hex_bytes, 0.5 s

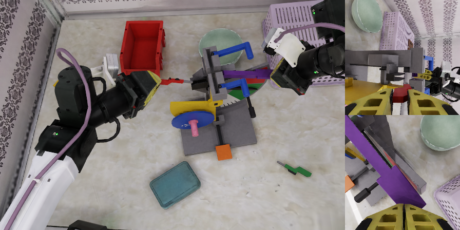R 153 645 375, -50 81 29, 53 2 85, 0. L -114 590 343, 73 35 59, 38 -92 8, 13. Camera 853, -12 91 41, 99 13 0

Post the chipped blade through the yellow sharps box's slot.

92D81667C7A78757DFFFF9A36B163C8F878DA77FFF
